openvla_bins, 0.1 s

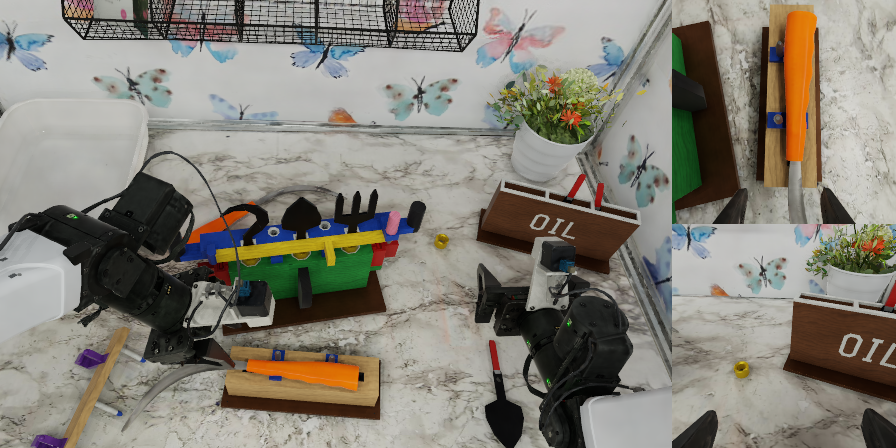R 255 69 720, -8 -62 78, 100 -2 9, 96. L -133 142 613, 50 53 68, -7 81 -59, 49. Camera 698, 6 -59 -80

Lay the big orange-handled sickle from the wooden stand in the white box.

128 128 128 128 128 128 255 128 128 128 128 128 128 129
